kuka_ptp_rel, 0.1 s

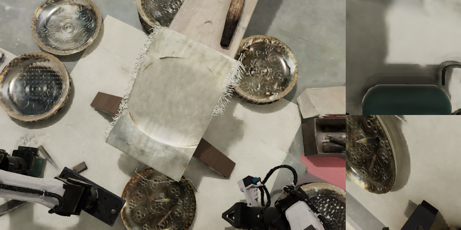R joints -22 108 41 -56 -20 -44, 141 -193 135, -34 51 -79, 17 -79 -59, 22. L joints 98 123 41 -10 0 -13, -35 446 27, 0 -3 -100, 93 36 -1, 86. Camera 155 2 1039, 20 10 -98, 47 -88 0

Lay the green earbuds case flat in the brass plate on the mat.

R: GRIP(22.4)
L: PTP_REL {A1 -0.16, A2 0.03, A3 0.11, A4 -0.10, A5 -0.10, A6 -0.16}
L: GRIP(43.9)
